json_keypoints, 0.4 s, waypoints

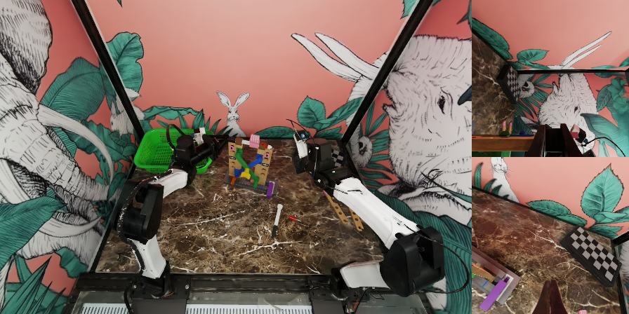R 417 -200 252, 84 5 -53, 22 -94 26, 0. L 479 92 276, 63 -77 1, -1 0 100, 16. Camera -122 54 879, 64 0 -77, 1 -100 1
{"right": {"points": [315.9, -206.5, 315.7, 415.1, -190.7, 249.3, 419.5, -209.5, 254.4]}, "left": {"points": [402.8, 185.0, 275.1, 478.5, 92.2, 293.9, 478.9, 92.1, 258.2]}}

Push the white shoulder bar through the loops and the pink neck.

{"right": {"points": [308.8, -173.5, 271.1, 404.1, -154.9, 200.0, 405.9, -174.8, 200.0]}, "left": {"points": [402.8, 185.1, 275.1, 478.6, 92.2, 292.8, 478.9, 92.1, 259.3]}}
